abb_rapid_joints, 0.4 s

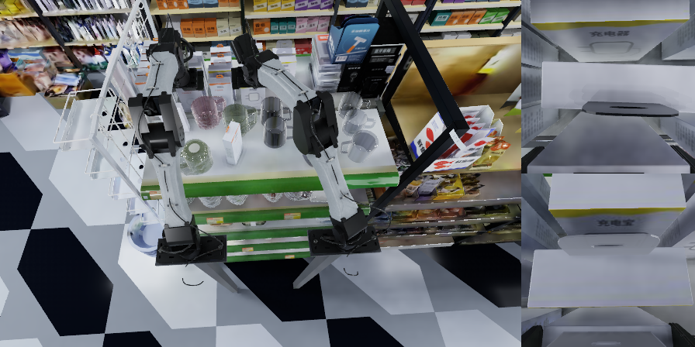R joints 28 139 132 -47 17 23, 557 19 129, 63 2 -77, 1 -100 -1, 92. L joints 3 133 125 -57 2 3, 551 250 115, 42 -1 -91, -1 -100 0, 90. Camera -188 23 827, 47 -2 -88, -6 -100 -1
T_ROB_R: MoveAbsJ [28.5,139.2,132.1,-46.9,16.7,22.6], vmax, fine, tool0;
T_ROB_R: g_MoveTo 91.9;
T_ROB_L: MoveAbsJ [2.7,132.9,124.6,-57.3,1.6,2.6], vmax, fine, tool0;
T_ROB_L: g_MoveTo 90.5;

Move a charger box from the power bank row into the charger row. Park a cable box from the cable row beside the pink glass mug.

T_ROB_R: MoveAbsJ [28.5,140.1,130.3,-46.7,16.3,22.9], vmax, fine, tool0;
T_ROB_R: g_MoveTo 92.2;
T_ROB_L: g_MoveTo 91.8;
